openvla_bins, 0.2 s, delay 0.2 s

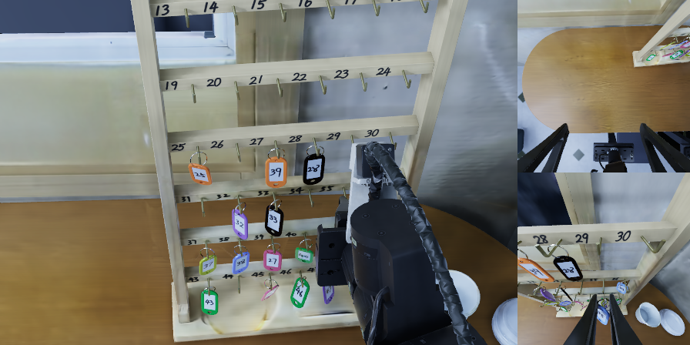R 98 36 793, -9 -50 86, 100 -5 7, 17. L -279 173 662, -2 17 99, 100 0 2, 93. Camera 949, 1 -62 -78

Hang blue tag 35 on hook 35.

128 129 129 128 128 128 36 128 128 128 128 128 128 255
